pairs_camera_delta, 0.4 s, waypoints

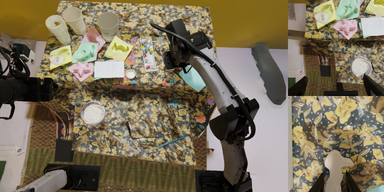R 120 -139 770, -7 3 100, 98 -17 7, 33. L -321 -29 553, 4 -13 99, 100 4 -3, 92. Camera 816, 0 -35 -94

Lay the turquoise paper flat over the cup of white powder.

R: position x=+4 y=-6 z=-17 rotation rx=-0.3 ry=+0.2 rz=-0.5 grip=+1 | L: position x=+0 y=+0 z=+0
